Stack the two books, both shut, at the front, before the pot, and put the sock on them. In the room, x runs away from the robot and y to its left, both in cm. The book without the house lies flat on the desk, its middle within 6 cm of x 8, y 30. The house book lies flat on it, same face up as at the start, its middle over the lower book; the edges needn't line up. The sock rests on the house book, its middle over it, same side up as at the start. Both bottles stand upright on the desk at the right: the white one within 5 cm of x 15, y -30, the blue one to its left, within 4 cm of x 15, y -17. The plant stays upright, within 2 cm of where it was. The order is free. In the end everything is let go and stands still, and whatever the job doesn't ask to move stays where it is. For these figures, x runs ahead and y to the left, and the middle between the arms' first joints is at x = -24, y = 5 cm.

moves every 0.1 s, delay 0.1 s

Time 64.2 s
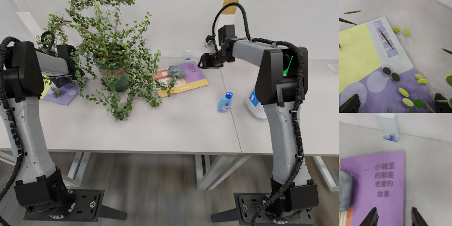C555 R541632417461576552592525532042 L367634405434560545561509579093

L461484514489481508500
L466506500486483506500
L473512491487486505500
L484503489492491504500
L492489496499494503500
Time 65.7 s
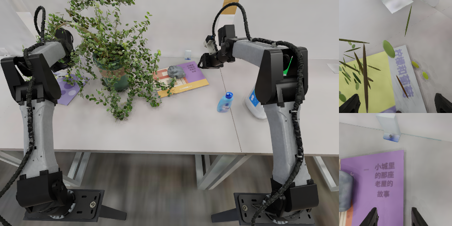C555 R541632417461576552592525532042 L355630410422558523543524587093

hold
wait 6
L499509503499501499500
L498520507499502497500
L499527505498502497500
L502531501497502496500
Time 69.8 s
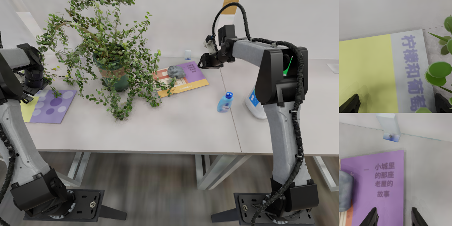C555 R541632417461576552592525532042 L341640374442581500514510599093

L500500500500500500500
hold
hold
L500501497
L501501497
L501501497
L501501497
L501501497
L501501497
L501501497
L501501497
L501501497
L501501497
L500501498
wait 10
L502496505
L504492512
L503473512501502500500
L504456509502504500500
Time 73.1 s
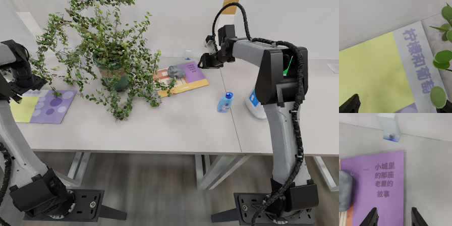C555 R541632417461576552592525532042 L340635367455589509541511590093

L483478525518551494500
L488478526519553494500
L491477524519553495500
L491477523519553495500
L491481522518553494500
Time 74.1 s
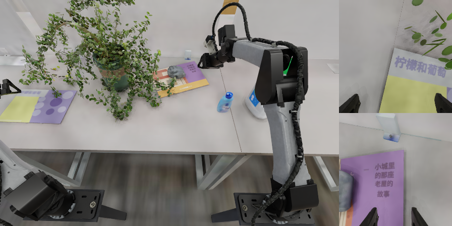C555 R541632417461576552592525532042 L324634369510587549597481515093

L515489509507512497500
L511490509507507498500
L506490511507505499500
L504490512507504500500
L503490512507503500500
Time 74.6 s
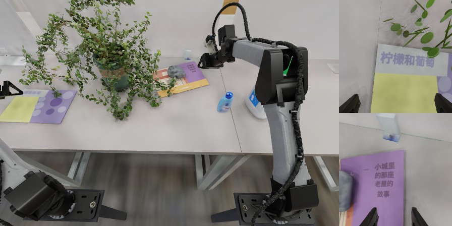C555 R541632417461576552592525532042 L327633368517586548597478506093

L502492511507502500500
L500493509505502501500
L500495507504501501500
L499496504
L499497503
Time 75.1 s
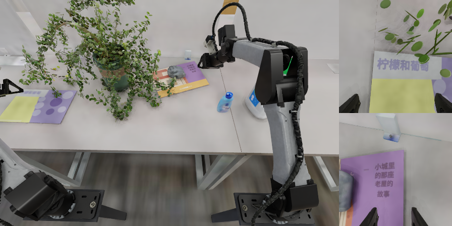C555 R541632417461576552592525532042 L328631370518583553597477503093

L499498501
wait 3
L497509501
L494521503500501500500
L495527502
L498533500
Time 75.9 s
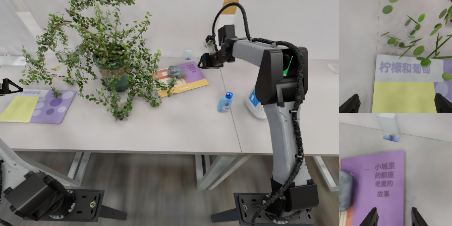C555 R541632417461576552592525532042 L326633372517583554598478502093

L502532498
L502529498
L499519500
L502519496
L518519490494500498500
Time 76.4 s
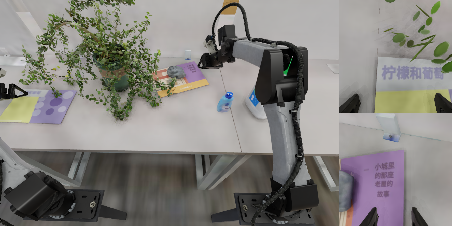C555 R541632417461576552592525532042 L326639373517581557598479500093

L534519484492500498500
L545518479490500497500
L551519480488500496500
L551521482488499497500
L551522481488499497500
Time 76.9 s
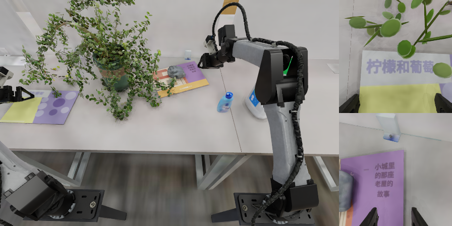C555 R541632417461576552592525532042 L338639369517582555598482497093

L553522480488499496500
L554524480489498495500
L555523479490498495500
L557524478490498494500
L557525478489499494500
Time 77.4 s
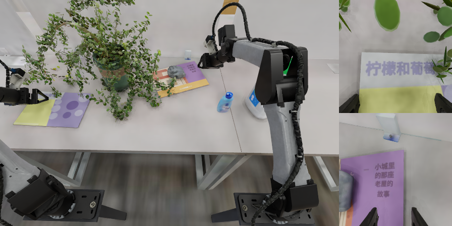C555 R541632417461576552592525532042 L355639367516582554599484495093

L557524477489499494500
L558524476488499493500
L560525475488499493500
L545526477488498493500
L542528476488498493500
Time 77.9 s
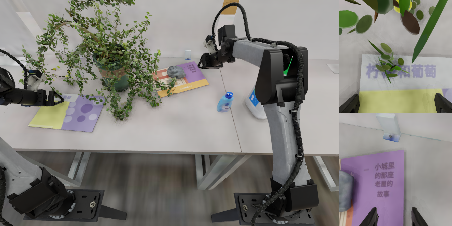C555 R541632417461576552592525532042 L373639365517582555598485491093

L539529476487498493500
L542530474487498492500
L538530473485498491500
L535528472485498491500
L533527471484498491500
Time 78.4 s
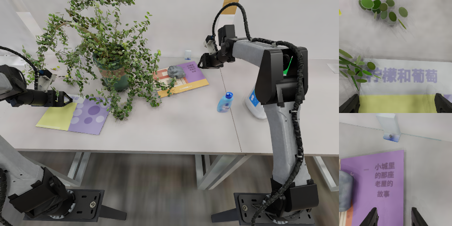C555 R541632417461576552592525532042 L379640366516581557599487490093

L535527470484498491500
L534527470484498491500
L531527470484498492500
L529527470484498492500
L528527470484498492500
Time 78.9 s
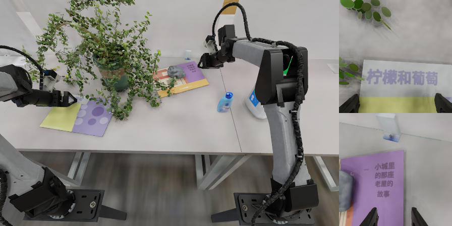C555 R541632417461576552592525532042 L384640366517581556598487489093

L528527470484498492500
L526526470485498492500
L523526470485498492500
L521525470484498492500
L519525471484498492500
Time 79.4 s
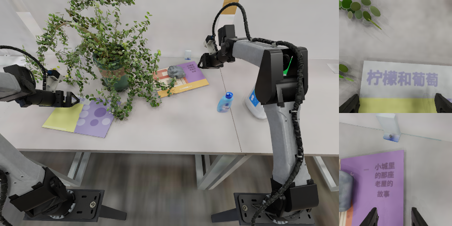C555 R541632417461576552592525532042 L387640366517581556598487488093

L519525471484498492500
L500500500500500500500
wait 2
L501502498
L501501498
L501502498
L501502498
L501502498
L501502498
L501502498
L501501498
L501501498
L501501498
L501501499
L501501499
L501501499
L501501499
L501501499
hold
L515502497496503498500
L530505495492506497500
L543507493489508495500
L550510489487509494500
L549510489488509495500
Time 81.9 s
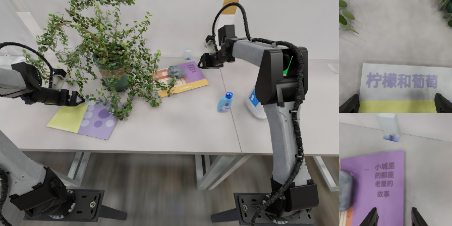C555 R541632417461576552592525532042 L396639367523583551597484481093

L549512489488509496500
L550512491490510496500
L550514493492511497500
L545515493498509495500
L540517492503507493500
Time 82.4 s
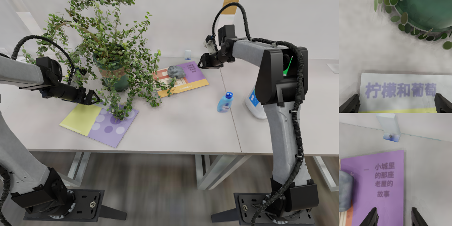C555 R541632417461576552592525532042 L414639368532584544592482466093

L536518491506506492500
L534517489505505491500
L534515488503505491500
L527515487499504493500
L523515485498503493500
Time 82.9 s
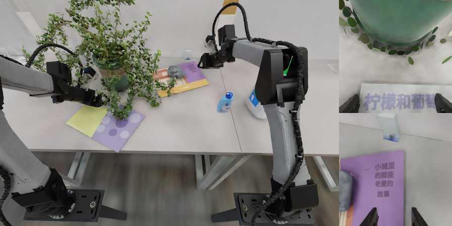C555 R541632417461576552592525532042 L423639370539575553589484457093

L521515485497503494500
L520514485497503494500
L520515485497503494500
L520513485497502494500
L519513485497502495500
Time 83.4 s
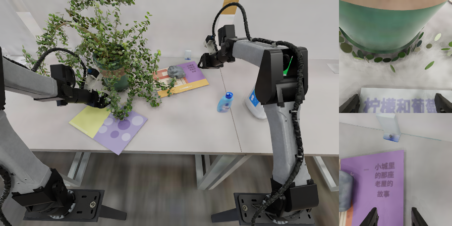C555 R541632417461576552592525532042 L428639370543570556587484454093

L517513485496502495500
L514513485495501496500
L510513486494501496500
L509514486494500497500
L508514486493500497500
